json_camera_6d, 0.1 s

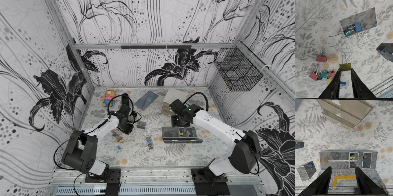R 198 167 814, 1 38 93, 100 0 -1, 56. L -127 225 862, 20 51 83, 82 38 -43, 24. Camera 882, 0 -64 -76
{"right": {"position": [0.198, 0.167, 0.814], "rotation": [0.008, -0.926, 0.378, 1.000, 0.005, -0.008], "gripper": 0.056}, "left": {"position": [-0.127, 0.225, 0.862], "rotation": [0.535, -0.772, 0.344, 0.820, 0.377, -0.431], "gripper": 0.024}}

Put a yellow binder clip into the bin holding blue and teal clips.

{"right": {"position": [0.198, 0.167, 0.814], "rotation": [0.008, -0.925, 0.379, 1.000, 0.005, -0.007], "gripper": 0.056}, "left": {"position": [-0.096, 0.200, 0.861], "rotation": [0.889, -0.455, 0.052, 0.374, 0.657, -0.654], "gripper": 0.018}}
